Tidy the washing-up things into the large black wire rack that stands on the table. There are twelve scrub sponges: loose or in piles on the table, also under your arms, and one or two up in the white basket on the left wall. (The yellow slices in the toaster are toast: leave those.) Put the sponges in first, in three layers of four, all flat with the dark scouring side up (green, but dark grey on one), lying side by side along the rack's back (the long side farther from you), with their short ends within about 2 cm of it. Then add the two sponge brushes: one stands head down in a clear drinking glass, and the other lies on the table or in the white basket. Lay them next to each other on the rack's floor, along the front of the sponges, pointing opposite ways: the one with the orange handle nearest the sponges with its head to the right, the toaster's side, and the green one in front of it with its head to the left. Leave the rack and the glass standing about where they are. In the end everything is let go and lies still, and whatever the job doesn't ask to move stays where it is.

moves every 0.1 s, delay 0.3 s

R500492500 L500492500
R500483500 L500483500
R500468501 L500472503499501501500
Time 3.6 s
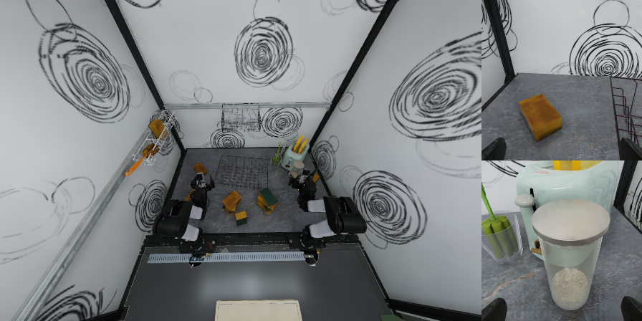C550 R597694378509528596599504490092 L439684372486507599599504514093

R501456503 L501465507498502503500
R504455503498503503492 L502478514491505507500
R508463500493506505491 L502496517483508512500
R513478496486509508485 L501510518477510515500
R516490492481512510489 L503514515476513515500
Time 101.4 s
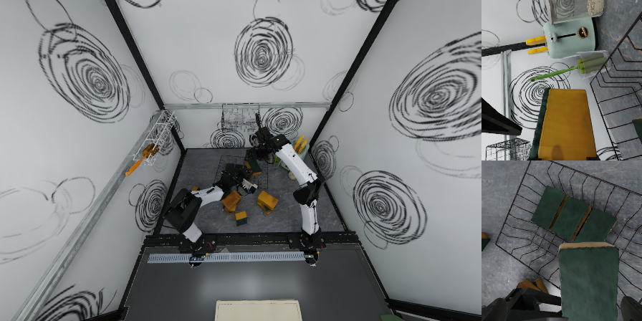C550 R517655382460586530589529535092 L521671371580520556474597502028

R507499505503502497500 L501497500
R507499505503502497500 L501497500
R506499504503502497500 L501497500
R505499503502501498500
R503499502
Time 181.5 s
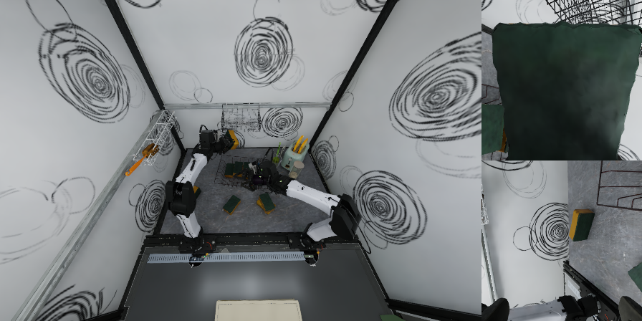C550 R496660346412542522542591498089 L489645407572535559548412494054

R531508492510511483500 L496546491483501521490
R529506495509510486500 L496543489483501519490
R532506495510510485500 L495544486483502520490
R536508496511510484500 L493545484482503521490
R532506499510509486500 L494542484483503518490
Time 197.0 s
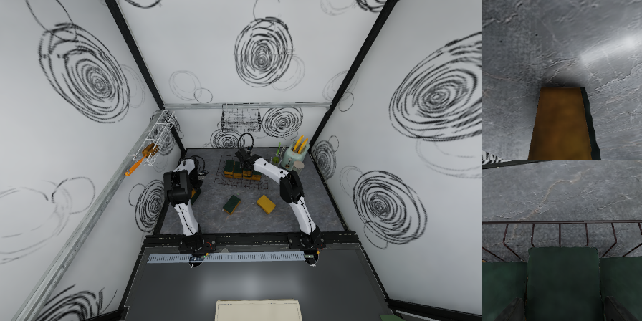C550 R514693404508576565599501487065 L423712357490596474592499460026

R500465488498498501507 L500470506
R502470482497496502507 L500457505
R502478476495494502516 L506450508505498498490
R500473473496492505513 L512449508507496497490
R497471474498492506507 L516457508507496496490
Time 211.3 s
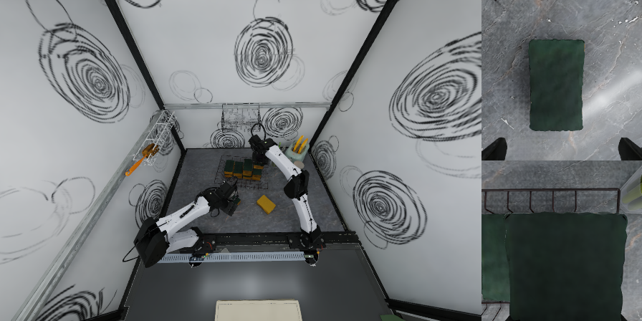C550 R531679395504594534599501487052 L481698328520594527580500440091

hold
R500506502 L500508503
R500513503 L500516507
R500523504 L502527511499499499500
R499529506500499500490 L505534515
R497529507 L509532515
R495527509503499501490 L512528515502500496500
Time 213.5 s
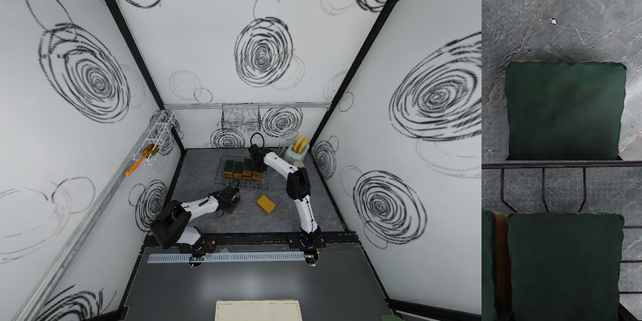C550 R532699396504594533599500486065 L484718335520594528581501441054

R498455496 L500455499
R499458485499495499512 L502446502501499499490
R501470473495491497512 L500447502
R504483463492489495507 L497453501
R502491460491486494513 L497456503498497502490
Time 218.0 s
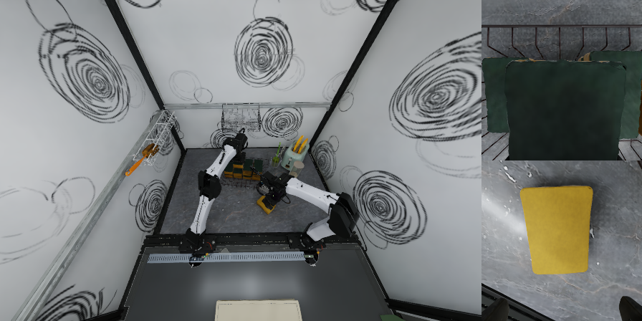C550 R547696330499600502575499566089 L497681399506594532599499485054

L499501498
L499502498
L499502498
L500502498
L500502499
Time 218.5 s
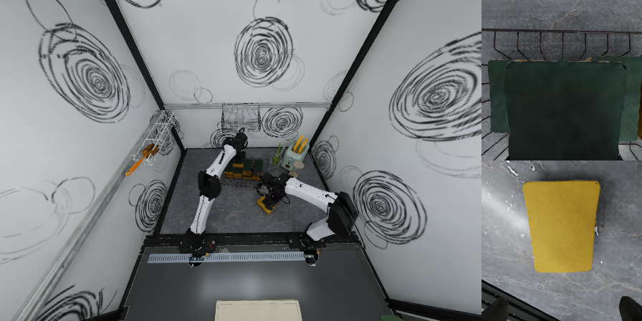C550 R547697329500600500574500567089 L496679400506594534599499487054

hold
hold
hold
hold
hold
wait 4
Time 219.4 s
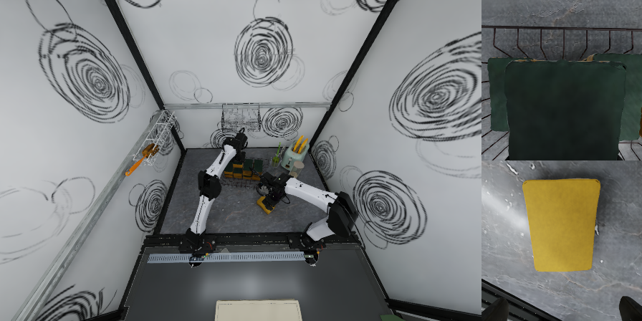C550 R547697329500600500574500567089 L496680399505594533599499487054

R500508501 L499505503
R500518500501499500500 L498512506
R500528500 L498521509
R501536499 L498523513504501498490
R499534501 L501523512505501498490
R498531502 L504516512507502496490
R497526503 L507500513510502495490
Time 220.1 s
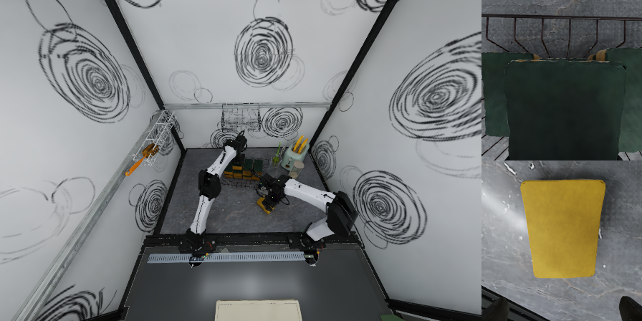C550 R547703328501600499574500567089 L494690399502596528599501488054

R498524502 L507494512510502495490
R499522502 L506491511508502495490
R499521501 L506493510507501496490
R500518501 L505494508506501497490
R500517500 L505495506505501497490
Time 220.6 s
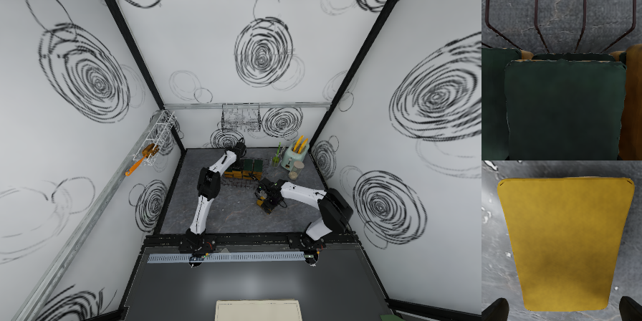C550 R547711329501600499574500568089 L494701400502596529599501487054

R501513500 L504494506505501497490
R502511499 L504495505504501497490
R502509498500500500460 L504494505504501498514
R503509497500500500460 L504493505503501498513
R504509497499500500460 L504492504503501498511
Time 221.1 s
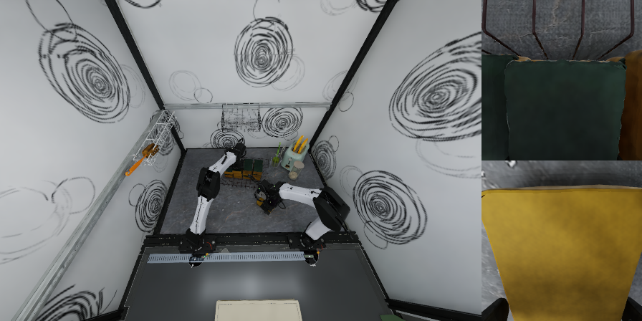C550 R546716329500600500574500568089 L494702401504595531599500487054

R504509497499500499460 L503491503503501498500
R504507497499500499460 L503483502503501498500
R504506497499500499460 L503475501502501498500
R504498497 L502460500502501498500
R504489497 L502447499503501498500
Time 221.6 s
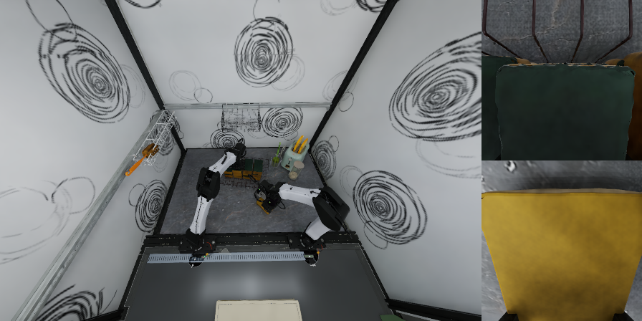C550 R546717330499600501574500568059 L494702401504595532599500487065

R504474497 L503447500504499492505
R504461497 L503455498503497487505
R496455490499499505490 L503465498503495483511
R491458480497498508490 L504463502505493479508
R490468474495497509490 L506464504506494480500
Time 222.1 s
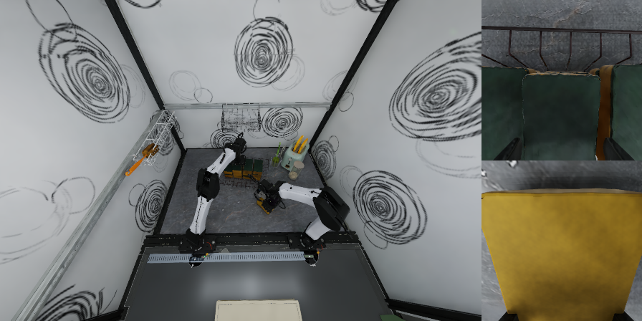C550 R546712330500600500574500568059 L495690403508593535599497488069

R482476472493500514490 L510463509508494477506
R474481474493504519490 L513464511509494474506
R466484480494509523490 L512464511509494472508
R462487485494511526490 L512460512510494470505
R461491492494514526490 L512456513512494469508
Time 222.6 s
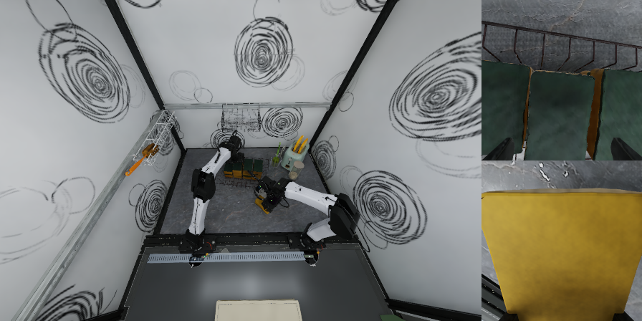C550 R541700324489599498571509570059 L494686403520591536598480496081

R460492498494515527490 L513454511512495468506
R458490503494515528490 L512452509512497468500
R457488507495515529490 L511450508513498467500
R458484511495514530490 L509450504513500467500
R459482514496514530490 L508449500513501467500
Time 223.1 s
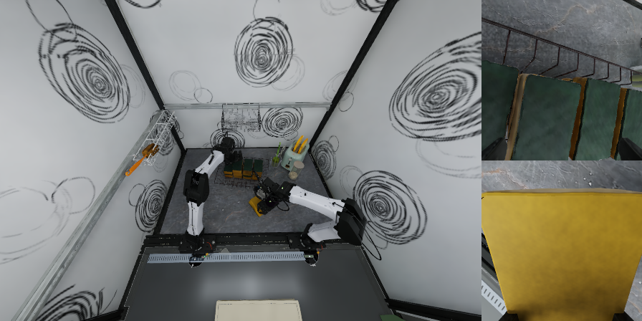C550 R529696320464593494574533558059 L495684404541581542588452505091

R460478517496514531490 L507446495513503468500
R462475519496514531490 L505445491514504468500
R465471523496513532490 L503444485514506468500
R467469525496513532490 L501444480514508468500
R470466526497512533490 L500445472515511469500
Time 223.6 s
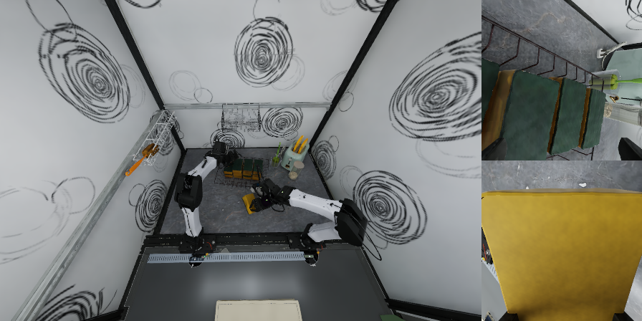C550 R517695322438579496570557542059 L494679402563562548567426507091

R473466526497511532490 L498446464515513470500
R481473520498507525490 L502451472515511478500
R484472519499506523490 L502453470515512480500
R487470518500505523490 L501456465515513482500
R490472518500505522490 L497462459513514483500
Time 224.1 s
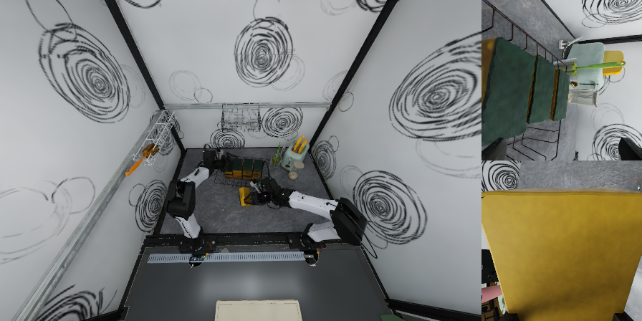C550 R507688329417556503554580526059 L490674392580536547540408503091

R493471519501505523490 L496465456513514485500
R495469518501504523490 L497466454514515486500
R496467518502504524490 L497470450514516487500
R498465518503503524490 L498473449513516489500
R500465516504503523490 L499474452513515491500
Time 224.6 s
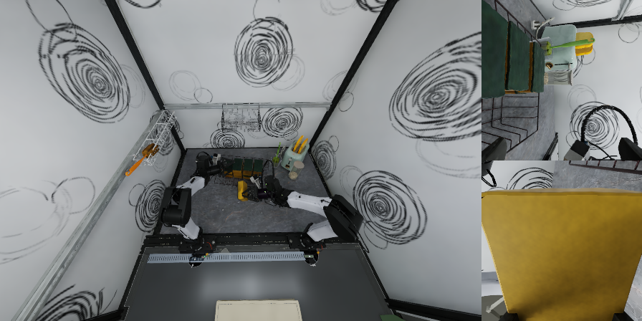C550 R503682336408537508538590519059 L488669380590518540521402495091

R503466514505502521490 L500476457513514493500
R504469510505502518490 L500478463512512494500
R504474507505501515490 L499480472511510496500
R505477506505501514490 L505482480510508497500
R507479506505501513490 L509482485510507498500
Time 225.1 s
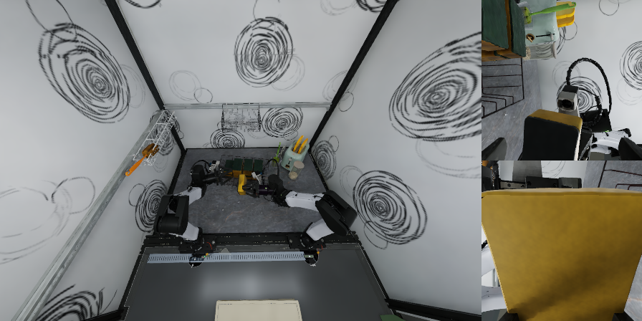C550 R502674342402517513519597516059 L487668364596505529509401490091

R508481506505502512490 L512484487509506498500
R508481506506502511490 L513486488508506499500
R508482505506501511490 L514487489508505499500
R508483505506501510490 L512488491507504499500
R508484504505501510490 L512489492507503499500
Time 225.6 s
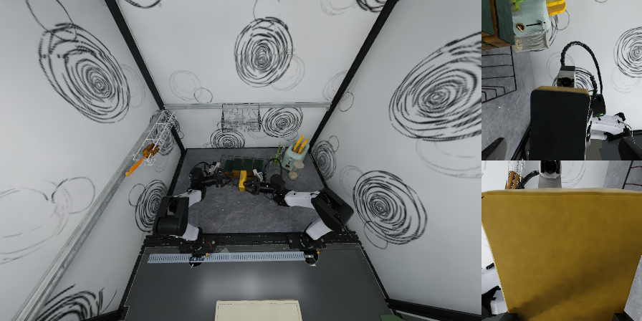C550 R502669345401505515508598516059 L488666359597501524505401486091

R508484502505501509490 L510489493507503499500
R507487501505501507490 L507490494506502499500
R507490500505501506490 L504490495506502499500
R506492499504501504490 L503491496506501499500
R506494499504501504490 L503491496506501499500
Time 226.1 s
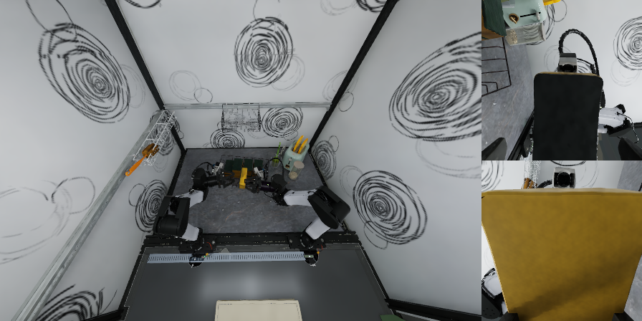C550 R503666347401498516500598518059 L492665357598501519504401484091

R506495499503501503490 L503491496505501499500
R507495499504501503490 L503492497505502499500
R506495500503501503490 L502493497504501499500
R504494500503500503490 L501495498
R501494499503500502490 L501497499
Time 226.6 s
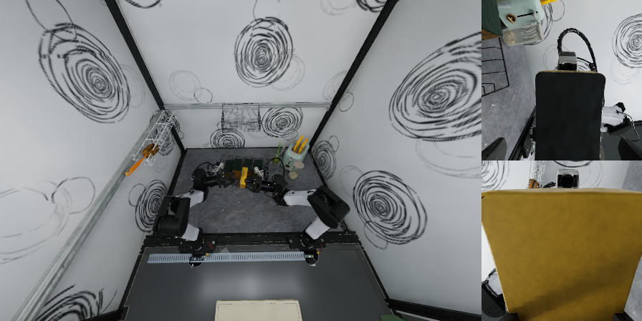C550 R504665347401495516499598519059 L492664356598499519503402481091

R500497499 L500498499
hold
hold
hold
hold
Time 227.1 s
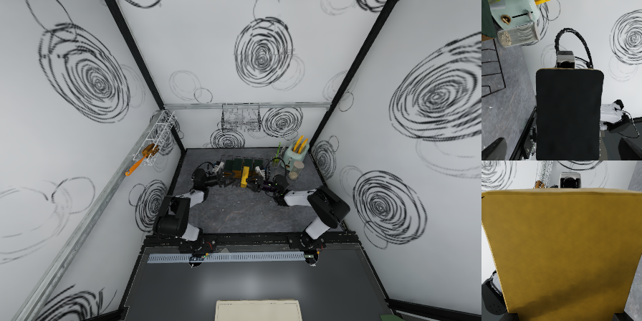C550 R505663347402492516496597522059 L493663356598498518502402478091

hold
L508498500500501501500
L516495500
L523494501
L524493506
L521494510
L518496512502498501500
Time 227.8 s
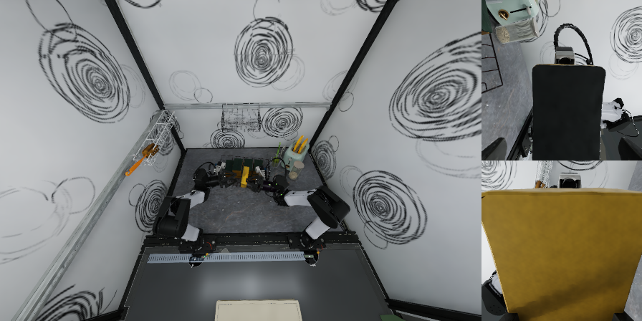C550 R505663347402492516496597522059 L497663354599499515502402480091

L512499512501497501500
L510502512
L510504511
L510504510
L510503510
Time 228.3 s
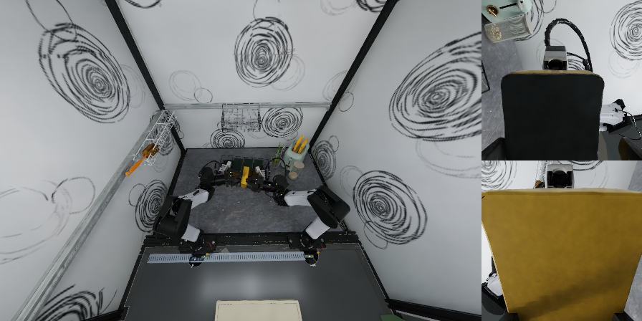C550 R505663347402492516496597522059 L503660354599498515502403478091

L509502511
L508502510
L507502510
L505503509
L505503509501499501460
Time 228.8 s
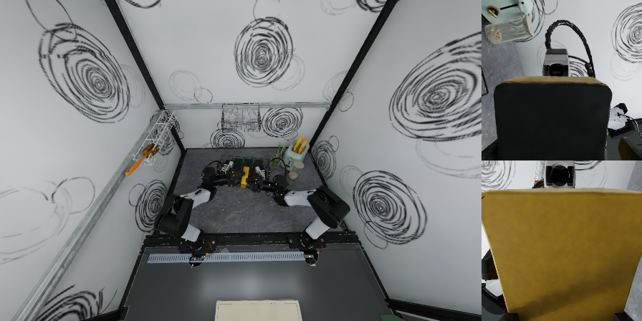C550 R505664347402493517497597522059 L507660355599499516502402478091

L504503508501499501460
L505501507501500501460
L505499506502500500460
L505499506502500500460
L505499506502500500460
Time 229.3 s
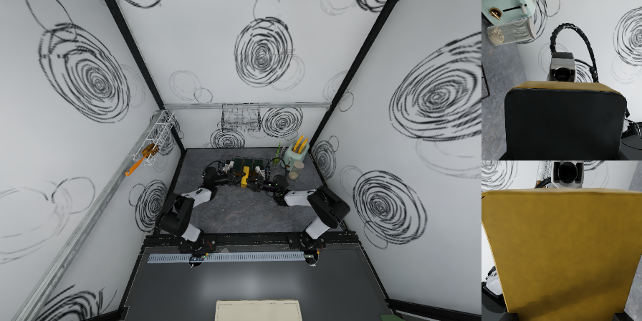C550 R505663347402492517496597523059 L507661356599499517503402480061

L505499506
L505499506
L505499505
L504499504
R499501498 L502499503
R498501498 L502499502
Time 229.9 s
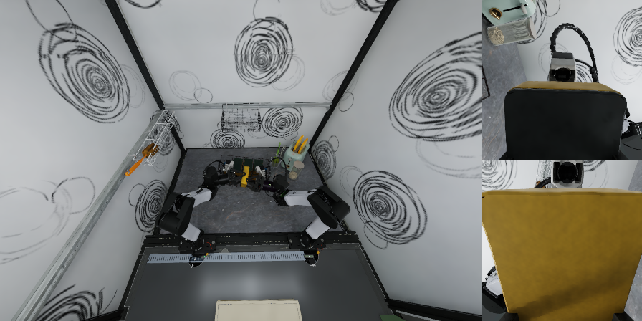C550 R505663348402492517496597523059 L508661357599499517503402480061

R498501498 L502499501
R498502496498498499526 L502498501504500501490
R498504494498497499526 L502497501505500502490
R499504494498497499523 L502497501505500502490
R502500496
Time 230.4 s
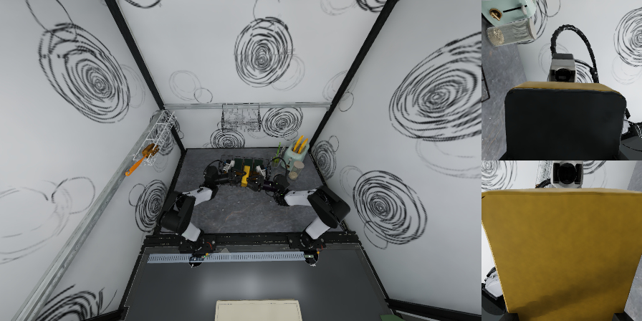C550 R506663349402492518497597523061 L508662357599499517503402479061

R511500497 L488503499
R519499496 L479502498
R531498498502501501500 L472511499498497504490
R540498501504502500500 L466519501500493508490
R539497514509506497500 L471522512499491512490
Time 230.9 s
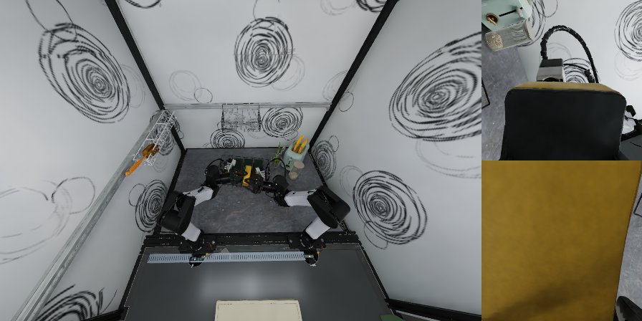C550 R506666346401495516498598520084 L510661357599500516504404473061

R533494522514507494500 L479523523497490515490
R523494522515507494500 L486521527495490514490
R520496524516507492500 L488517535494489515490
R520494527518508490500 L488521539491488516490
R520490528518508491500 L488522539490489516490
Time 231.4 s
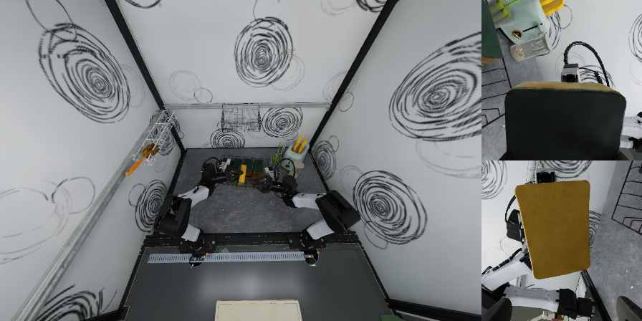C550 R520669351403501523506597523084 L502663365596510527519407469061

R523489530520508489500 L487522539490489518490
R525492531520508487500 L487522539489489520490
R522492526517507488500 L487521530489491518490
R526492526518507486500 L486522527489491520490
R531492527519507484500 L485525526487491523490
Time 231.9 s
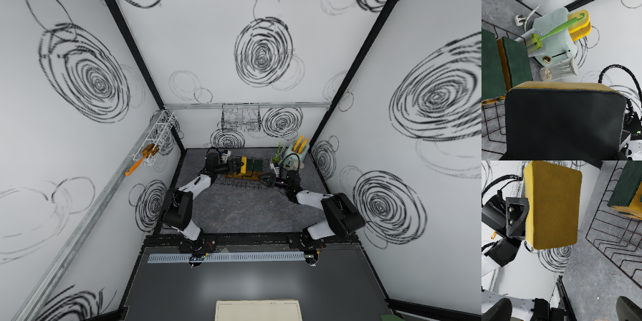C550 R527670359406509532520592534084 L502664380589526538537411472061

R539491530521508480500 L485525528487492526490
R542491528521508478500 L484525525487493528490
R543492522521506476500 L481528515486495529490
R544494518519505475500 L478530509485495530490
R546494513518504474500 L475530503484496530490
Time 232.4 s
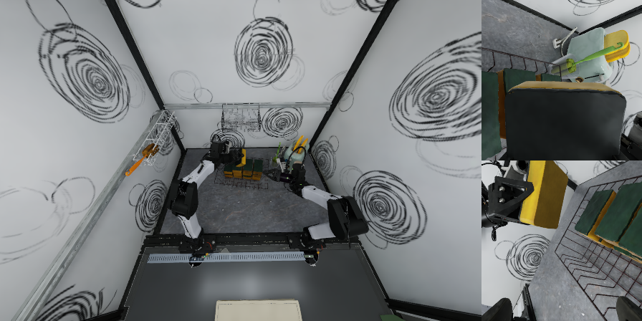C550 R540670369413522544543577547084 L501665398573550547564426480061

R547493509517502473500 L473529499484497530490
R548491502516500472500 L470528494485498531490
R549490497515499471500 L467528490485499531490
R534493496511498479500 L471526485486499523490
R533493490509496479500 L469524483486499522490
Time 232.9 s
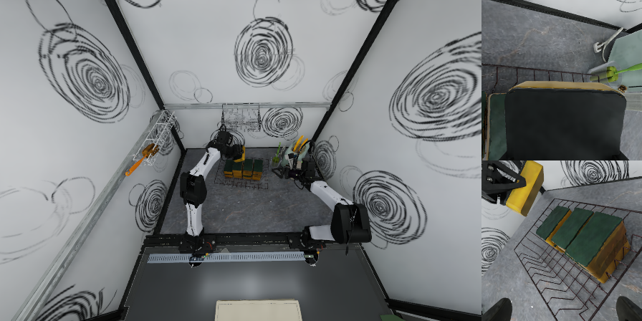C550 R556670374423537553564555555084 L498667407552572546584448486061

R535493486508495478500 L467522483486500523490
R531489488508496481500 L472517487488500519490
R531486483509495481500 L469517487489500520490
R528487479507494481500 L466519484488499520490
R527487478506493482500 L466517486489499520490
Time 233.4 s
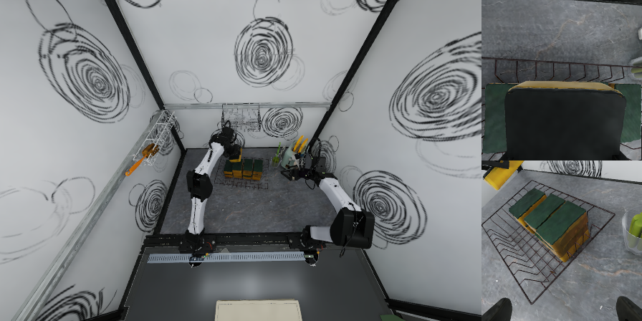C550 R572668370435552555574529561084 L491669408529586542596475486061

R524487479506494484500 L469519489490498515490
R518489480505494487500 L473521491491498511490
R514491482504494490500 L476521493492497508490
R512490486504495492500 L479521496493497506490
R510489490504496493500 L482519497494497505490
